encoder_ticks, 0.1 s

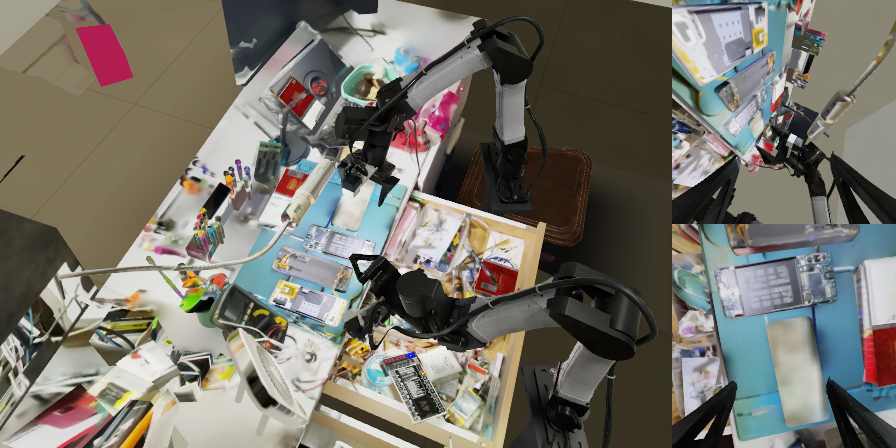R joints 10 104 70 -40 -15 -48, 372 -199 64, 22 31 -92, 87 -50 4, 90. L joints -24 95 39 35 27 -101, 374 63 145, 60 -74 -30, 44 -1 90, 91. Camera 428 667 1140, 1 -59 -81, -100 -1 0
2159,3233,2843,1595,1877,1502,90,1776,3127,2497,2448,2351,899,91

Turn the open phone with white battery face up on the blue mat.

2133,3319,2920,1553,1802,1346,91,1777,3140,2498,2451,2356,897,92
